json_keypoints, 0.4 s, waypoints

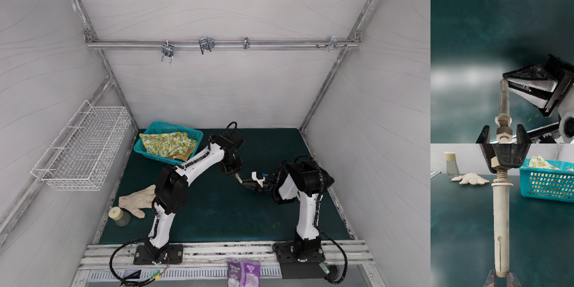R 304 -90 58, 16 98 -10, 99 -15 6, 10. L 307 -44 147, 0 -36 -93, 11 -93 36, 23. Camera -126 68 882, 65 -2 -76, -2 -100 1
{"right": {"points": [285.0, -207.6, 69.3, 289.2, -87.4, 56.8, 319.0, -92.1, 58.5]}, "left": {"points": [306.9, -1.2, 258.6, 309.5, -64.2, 154.3, 304.6, -24.2, 138.9]}}

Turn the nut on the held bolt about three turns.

{"right": {"points": [284.9, -207.6, 69.3, 294.0, -88.1, 57.0, 313.8, -91.2, 58.1]}, "left": {"points": [306.5, -0.7, 259.3, 324.1, -52.4, 150.6, 288.5, -37.0, 144.6]}}
